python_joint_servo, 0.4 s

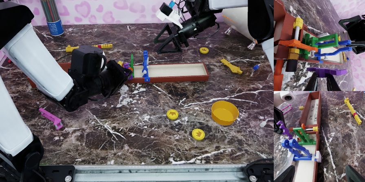R joints 16 139 112 -51 -62 -65, 437 -22 87, -15 87 -46, 98 7 -19, 78. L joints -34 93 19 51 4 -63, 309 84 70, 72 -56 -41, 3 -56 83, 17. Camera -219 45 540, 70 1 -72, 0 -100 -2
right.servo_j([0.274, 2.430, 1.958, -0.884, -1.081, -1.131])
right.gripper.move(0.078)
left.servo_j([-0.592, 1.625, 0.334, 0.883, 0.073, -1.096])
left.gripper.move(0.017)

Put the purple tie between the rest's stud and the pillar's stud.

right.servo_j([0.273, 2.499, 1.995, -0.939, -1.065, -1.176])
left.gripper.move(0.011)
